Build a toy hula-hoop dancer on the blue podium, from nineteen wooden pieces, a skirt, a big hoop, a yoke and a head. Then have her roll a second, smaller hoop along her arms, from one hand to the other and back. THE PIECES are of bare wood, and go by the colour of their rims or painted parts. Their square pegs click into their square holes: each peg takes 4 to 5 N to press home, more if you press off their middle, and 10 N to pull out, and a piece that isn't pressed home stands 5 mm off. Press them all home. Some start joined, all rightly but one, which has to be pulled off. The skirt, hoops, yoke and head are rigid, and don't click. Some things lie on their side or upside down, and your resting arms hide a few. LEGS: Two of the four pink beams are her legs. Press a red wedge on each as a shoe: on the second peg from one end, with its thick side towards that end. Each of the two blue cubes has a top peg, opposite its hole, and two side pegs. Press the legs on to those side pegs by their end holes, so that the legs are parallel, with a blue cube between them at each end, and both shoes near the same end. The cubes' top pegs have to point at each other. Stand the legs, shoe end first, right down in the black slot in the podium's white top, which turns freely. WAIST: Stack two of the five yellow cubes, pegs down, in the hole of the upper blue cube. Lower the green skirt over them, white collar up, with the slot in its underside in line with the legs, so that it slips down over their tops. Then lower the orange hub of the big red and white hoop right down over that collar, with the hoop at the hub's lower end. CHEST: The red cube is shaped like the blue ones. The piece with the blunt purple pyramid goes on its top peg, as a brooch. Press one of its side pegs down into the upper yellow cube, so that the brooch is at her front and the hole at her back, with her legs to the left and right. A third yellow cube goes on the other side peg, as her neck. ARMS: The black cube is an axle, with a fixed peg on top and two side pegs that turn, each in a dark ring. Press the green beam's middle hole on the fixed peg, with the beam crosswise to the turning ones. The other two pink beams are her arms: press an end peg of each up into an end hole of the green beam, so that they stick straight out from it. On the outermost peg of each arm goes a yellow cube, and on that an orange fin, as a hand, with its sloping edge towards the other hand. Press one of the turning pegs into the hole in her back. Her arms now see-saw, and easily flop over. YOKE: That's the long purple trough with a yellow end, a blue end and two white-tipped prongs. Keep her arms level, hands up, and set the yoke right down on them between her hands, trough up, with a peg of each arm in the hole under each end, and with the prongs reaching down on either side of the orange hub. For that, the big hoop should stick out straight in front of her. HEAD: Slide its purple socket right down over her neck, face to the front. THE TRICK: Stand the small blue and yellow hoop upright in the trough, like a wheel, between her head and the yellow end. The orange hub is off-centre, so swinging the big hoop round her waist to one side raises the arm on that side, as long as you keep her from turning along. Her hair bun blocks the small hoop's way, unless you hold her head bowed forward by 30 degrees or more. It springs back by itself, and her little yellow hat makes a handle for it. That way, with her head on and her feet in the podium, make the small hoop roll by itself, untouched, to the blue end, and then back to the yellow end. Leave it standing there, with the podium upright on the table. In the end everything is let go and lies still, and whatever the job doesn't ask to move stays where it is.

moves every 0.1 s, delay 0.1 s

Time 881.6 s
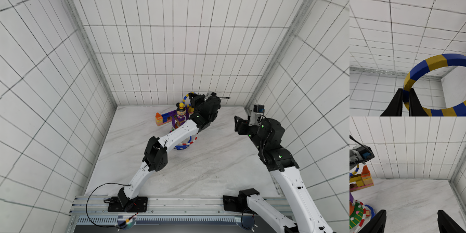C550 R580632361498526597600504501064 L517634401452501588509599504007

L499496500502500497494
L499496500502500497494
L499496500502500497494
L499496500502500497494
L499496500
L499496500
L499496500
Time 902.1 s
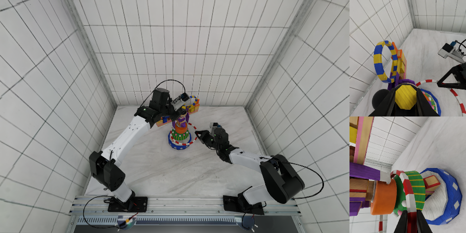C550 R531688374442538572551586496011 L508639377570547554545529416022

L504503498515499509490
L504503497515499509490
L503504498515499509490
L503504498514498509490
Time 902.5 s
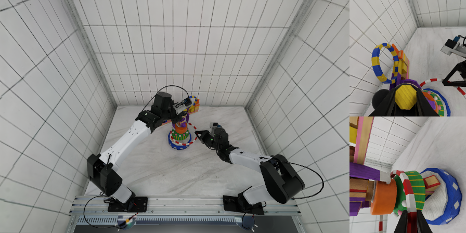C550 R531688375442538572551586496011 L509640376567544559543542420022

L504504499514498509490
L504504499514498510490
L503505499515498510490
L503505499515498509490
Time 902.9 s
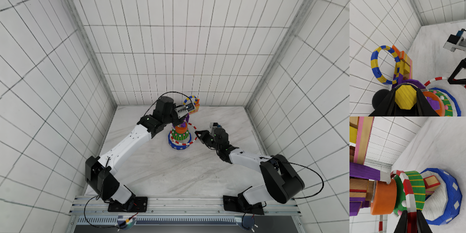C550 R531688375442538572551586496011 L510641374564541564540554426022

L503505499515498509490
L503505500514498509490
L502504501511498507490
L501503503508498506490
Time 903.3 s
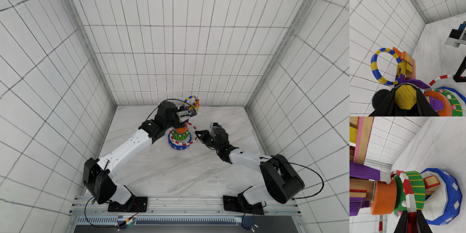C550 R531688375442538572551586496011 L511643372562537569536565433022

L500502503505498504490
L500501503503498503490
L500501503503498503490
L500501503503498503490
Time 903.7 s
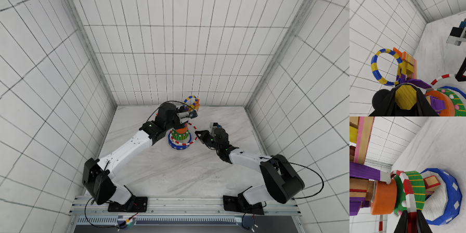C550 R531688375442538572551586496011 L511643372561536570535567435022

L500501503503498503490
L500501503503498503490
L500501503503498503490
L500501504503498502490
L500501504502498502490
L500500504
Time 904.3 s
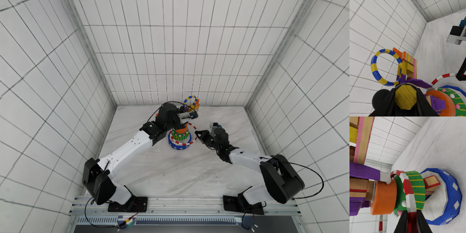C550 R531688375442538572551586496011 L511643372560536571534569436022

L500500504
L499500504
L499500504
R502500502500497499500 L500500504
R503500505500495499500 L500500504
R503500508500490499500 L499500504
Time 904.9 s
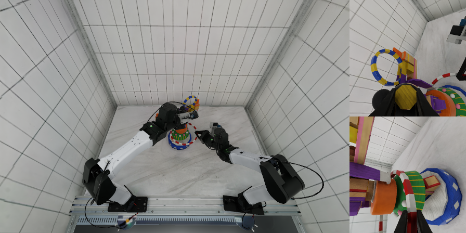C550 R531688375442538572551586496011 L511643372560536571533569436022

R502500511500486499500 L499500504
R502500514499483499500 L499500504
R502500515499481498500 L499500504
R502499516499480498500 L500500504
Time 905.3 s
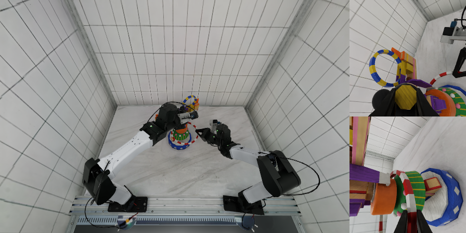C550 R532688378433537564550586503011 L511643372560536572534570437022

R502499516500479498500 L500500503
R501500511500485499500 L500500503
R501500509500486499500 L501500503
R501500508499487499500 L501500502
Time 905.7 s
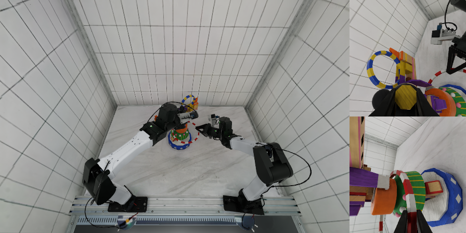C550 R532688384422537551549586513011 L511643373559536572534570437022

R501499509499487499500 L501500502
R501500506499490499500 L501500503
R501500505499491499500 L501500503
R501499506499490499500 L501500502
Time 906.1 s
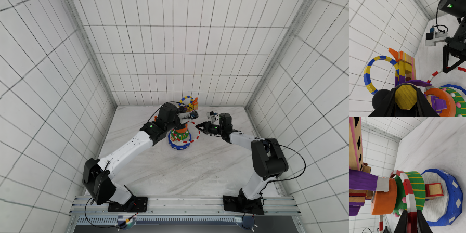C550 R532688387417537542547586518011 L511643373559536572534570437022

R501500507499490499500 L501500502
R501500506499491499500 L501500502
R501499504499492500500 L501500502
R502499502499495500500 L501500503
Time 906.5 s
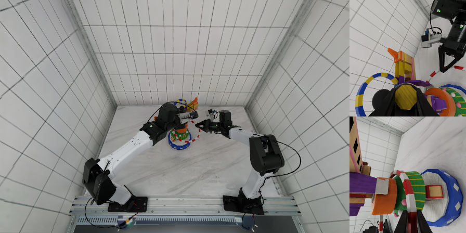C550 R532688389414537534546586522011 L511643373559536572534570437022

R502500501499497500500 L501500502
R502500500 L501500502
R502500500 L501500502
R502499500 L501500503
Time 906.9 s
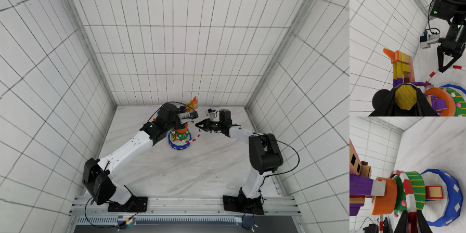C550 R532688390413537533545586523011 L511643372559536572534570437022

R502499500 L501500503
L501500503
L501500503
L500500503
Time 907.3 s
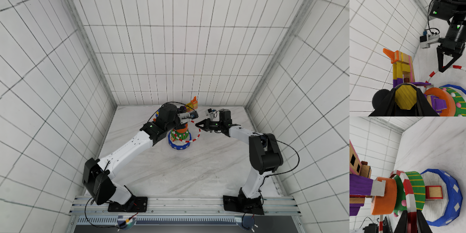C550 R532688390413538532546586523011 L511643372559536572534570437022

L500500503
L500500503
L500500502
L500500502
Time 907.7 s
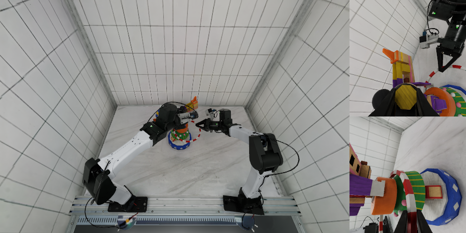C550 R532688390413538532546586523011 L511643372559536572533570437022

L500500502
L499500502
R499500497500502500500 L500500502
R497501494500505500500
R498501490500510500500
R498501486500515499500
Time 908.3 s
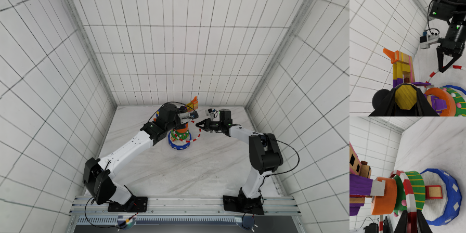C550 R533688390413537533545586522011 L511643373560536572533570437022

R498500483500519498500
R498501482500522499500
R498501482499523499500
R497500482499524500500
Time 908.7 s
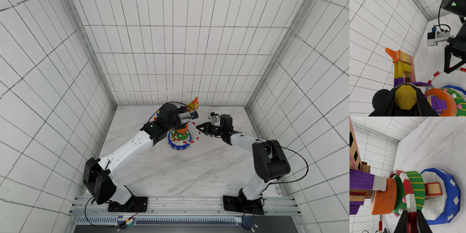C550 R533688385419538545549586516011 L512643373560536572533570437022

R496500483499523500500
R496500483500523501500
R496500484500522501500
R496500484500521501500
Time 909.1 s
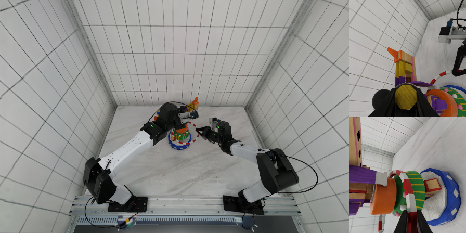C550 R532688379432538563552585504011 L511643373559536572534570438022

R496501485500520501500
R496501485500520501500
R496501485500520501500
R496501485500520501500 L501499498
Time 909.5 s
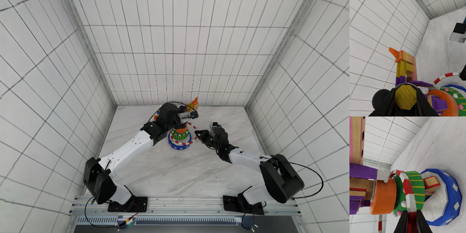C550 R531688375443538572552585496011 L511643373558536573534571438022

R496501486500519501500 L501499498
R496501486500519502500 L501500498
R496501486500519502500 L502500498
R496502485500519502500 L502500497
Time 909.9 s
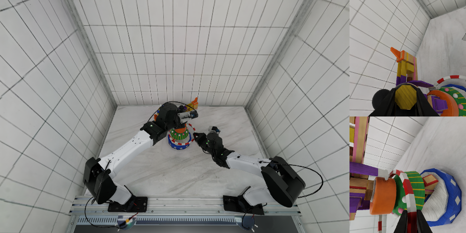C550 R528688371458538582551585486011 L510643374558536573534571438022

R496502485500519502500 L502500497
R495501486500520502500 L502500497
R494501488500519501500 L502500498
R494501489500517501500 L501499498
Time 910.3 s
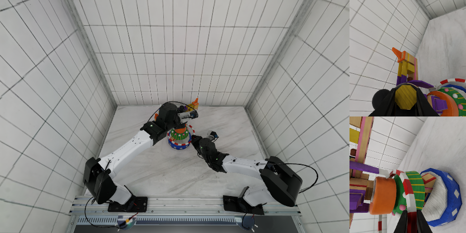C550 R525688366472538588547585478011 L511643374558536573534571438022

R496501491500515501500
R497500491500513501500
R497500492500512501500 L501500498
R496500492500511501500
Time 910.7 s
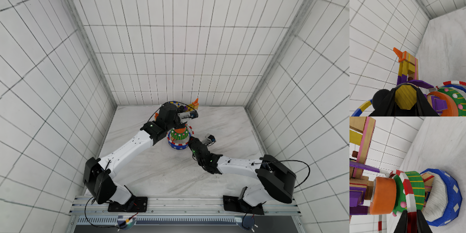C550 R522688364484538591544585472011 L511643374558536573534571438022

R497500493500510501500
R498500493501508501500
R500501495501506501500
R501501496501504501500
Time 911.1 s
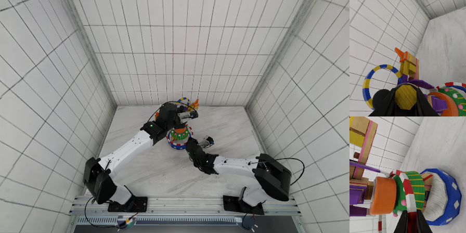C550 R521688363491538592542585469011 L511643374558536573534571438022

R501500496501503501500
R501500496
R501500497
R501500497
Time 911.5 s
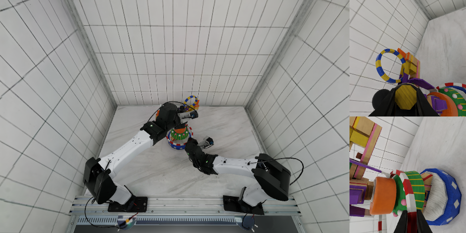C550 R521688362491538592541586468011 L511643373559536572533570437022

R501500497
R501500497
R501500497
R501500497
R501499498
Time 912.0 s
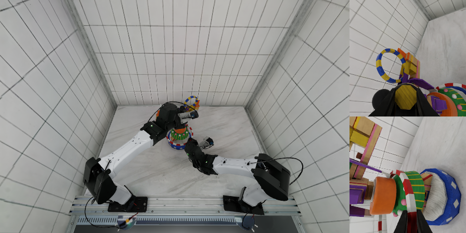C550 R521688362492538592541586468011 L511643373559536572534570437022

R501499498
R501499499
R501499499
R501499499
R501499499
R501499499
R501499499
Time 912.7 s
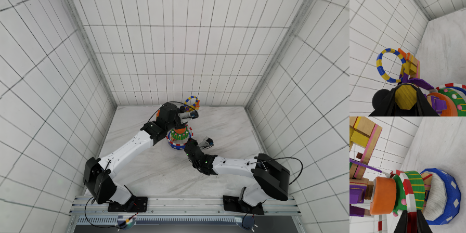C550 R521688362492538592540586468011 L511643373559536572534570437022

R502499499
hold
R502499499500501500523 L497499503496500498490
R501499499500501500523 L495497505493500496490
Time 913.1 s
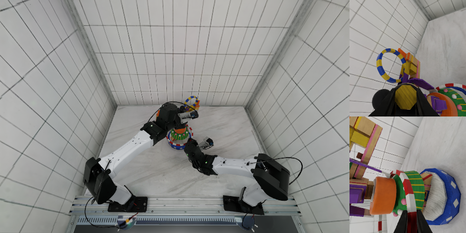C550 R521688362493538592540586468015 L511643373559536572534570437022

R502497496500500500514 L497496505490501494490
R502495494 L497496506488501493490
R502492489 L499496507487501493490
R503489486 L500497508487501493490
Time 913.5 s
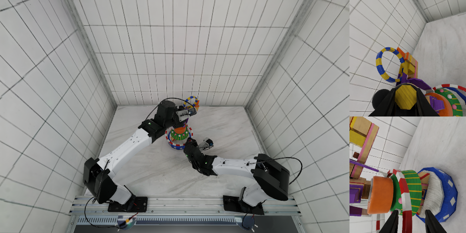C550 R520689360493539592542585467033 L510642373561539569537562431022

R505486483 L500497508487501494490
R508486482502502502500 L499498508487501493490
R509488483 L499498508487501493490
R510491484 L499498508487502493490
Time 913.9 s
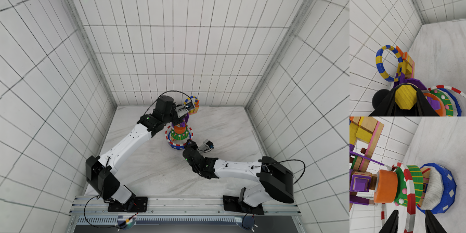C550 R519686355491538592541586468033 L509640375564543564541551425022

R511494488 L499499508487502493490
R511496491 L499499508487502493490
R510497495 L499500508487501494490
R509498497 L499500509487501494490
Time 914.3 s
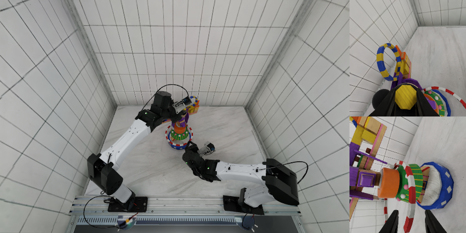C550 R520685352492538592540586468033 L508639377567546558544538419022

R508498498 L499500509487502494490
R507497498 L498501508487502493490
R506497498 L498502508486502493490
R506496499 L498503508486501493490
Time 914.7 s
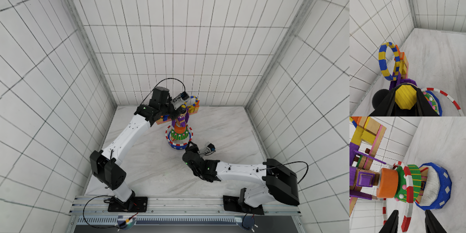C550 R520685351493538592541585468033 L507638379570548553546526415022

R506496499 L498504508486501493490
R506496499 L498505508486502494490
R506496499 L498506508485502494490
R506496499 L498506508485502494490
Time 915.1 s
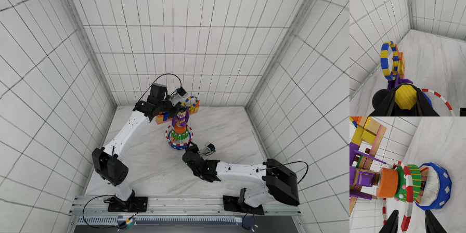C550 R520685351493538592541585468033 L506637381574548547547513413022

R506496499 L499507505488502495490
R505497499 L500507502492502497490
R503498500 L501507501494502499490
L501507502496502500490
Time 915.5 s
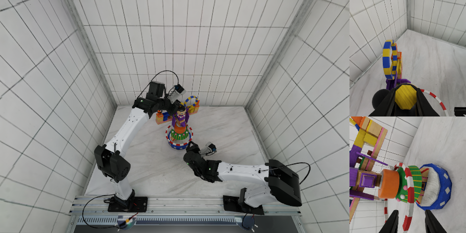C550 R521684351493537592540586468033 L506637382576549543548504412022

L501507503496501500490
L501507503496501500490
L501507503496501500490
L501507503497501500490
L501507503497501500490
L501507503497501500490
L501507503497501500490
L501507503497501500490
L501507503497501500490
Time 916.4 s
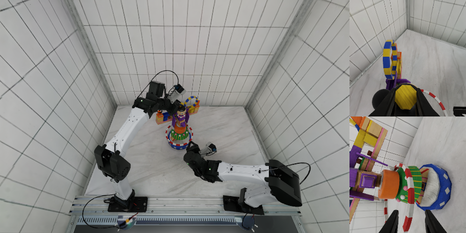C550 R522684351493537592540586468033 L506637382576549543547503412022

L500506502497501500490
L500503500
hold
hold
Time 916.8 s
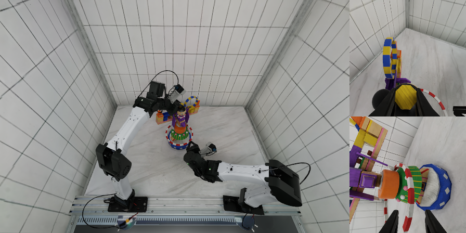C550 R522684351493537592540586468033 L506638383576550541547501412022

hold
R506495502499498496500 L501501499500501500517
R512491504499496492500 L501500499500501500517
R519484505498493488500 L500496499500501500515
R522482505497490484500 L499493500
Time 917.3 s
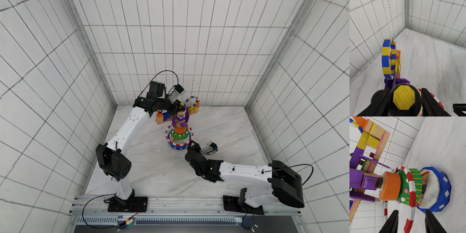C550 R524682352494537593543585469033 L506638382577549540546500411037

R524482503496487480500 L497491500
R524482502496484476500 L496491499
R525482501497483474500 L492492498498498503500
R524481501498481474500 L490492497498497503500
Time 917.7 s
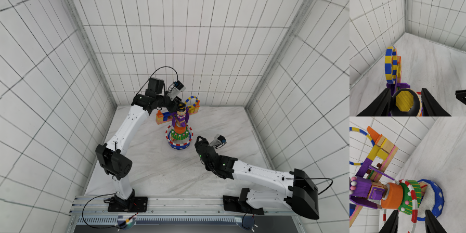C550 R535673354493538592558577473033 L506632383578547541546502411037

R522480500499480474500 L484493495498494503500
R521478500501479475500 L478494494498492503500
R519476499502479475500 L471496491499488503500
R517473499504479476500 L465491487501485502500
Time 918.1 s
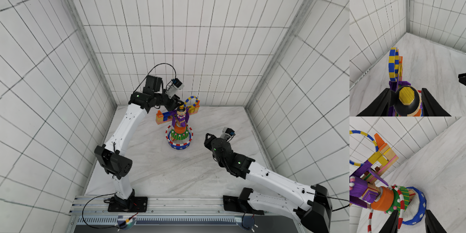C550 R545667355491540591576562480033 L504629382577548542548501412037

R515472498505479477500 L461490482503483502500
R515471498507479477500 L460490484505482501500
R514470498508479477500 L458495486505481500500
R513469497509479478500 L457500488505479500500
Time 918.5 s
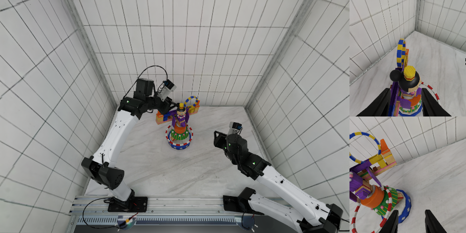C550 R557658355488538592591540495033 L493626376570548553559501420037

R511469497510480478500 L457503488506479500500
R510469496511480479500 L458503487506479499500
R507471495511481480500 L458504487507478499500
R505471495511482482500 L457505487507478498500
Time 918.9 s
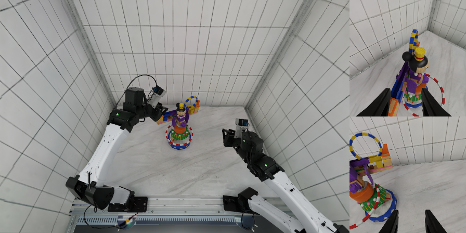C550 R565651355485533593598519509033 L482628370561545565572503431037

R499474495509484486500 L457509486507478498500
R496477496508486489500 L457510486507478498500
R492482497506489494500 L458513486508478497500
R491485498504491498500 L458515485508478497500
